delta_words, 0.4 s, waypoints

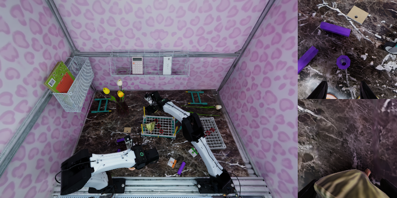R 11 860 617, -32 81 49, 75 -10 65, 89. L -112 802 254, -32 77 56, 87 0 49, 46. Camera 886, -1 77 63, 100 1 0

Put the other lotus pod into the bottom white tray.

R left 3 away 2 tipaway 1 ccw 1 close 28 L close 1
